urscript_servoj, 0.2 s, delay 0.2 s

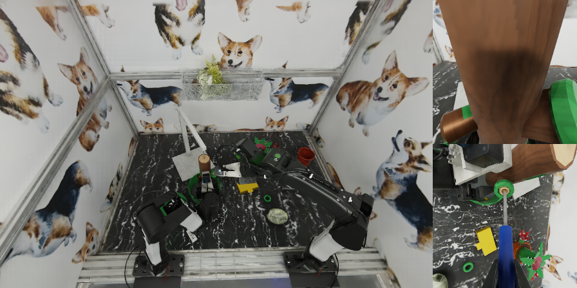R joints 50 93 98 -63 11 -50, 278 -14 265, 48 29 -83, 86 6 51, 15. L joints -52 103 26 70 -59 -6, 331 116 132, 99 13 -8, 13 -99 -1, 50. Camera -129 70 893, 66 -1 -75, -2 -100 -1
servoj([0.8716, 1.6189, 1.7141, -1.0971, 0.1847, -0.8695]) # right
rq_move(214) # right
servoj([-0.9112, 1.7977, 0.4540, 1.2170, -1.0274, -0.1037]) # left
rq_move(120) # left

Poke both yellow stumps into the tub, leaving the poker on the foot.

servoj([0.8750, 1.6181, 1.7121, -1.1043, 0.1920, -0.8731]) # right
rq_move(254) # right
rq_move(149) # left
